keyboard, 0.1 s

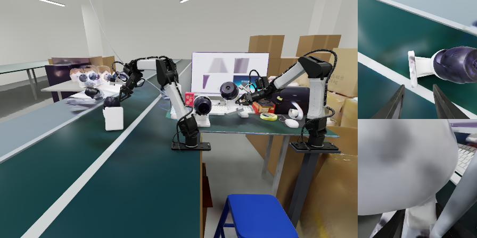R 375 354 1172, -90 40 17, 35 42 84, 57. L -357 310 1116, -60 78 -20, -30 2 95, 54. Camera 489, 0 37 93, 100 0 0

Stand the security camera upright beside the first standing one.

R> a4 f5 w1 i5 q2 j2 x40
